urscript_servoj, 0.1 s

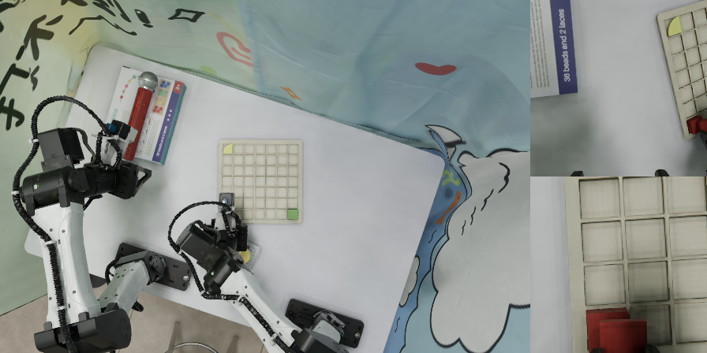R joints 70 100 58 -32 21 52, 177 81 37, 43 12 -90, 27 -96 0, 24. L joints 33 76 67 -76 26 29, 230 293 172, 31 -33 -89, 0 -94 34, 39. Camera 272 18 1034, 4 1 -100, 31 -95 0
servoj([1.2251, 1.7530, 1.0117, -0.5528, 0.3742, 0.9003]) # right
rq_move(191) # right
servoj([0.5819, 1.3255, 1.1700, -1.3296, 0.4550, 0.5062]) # left
rq_move(149) # left

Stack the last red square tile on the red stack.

servoj([1.2347, 1.7284, 0.9989, -0.4917, 0.3797, 0.8808]) # right
rq_move(204) # right
rq_move(148) # left
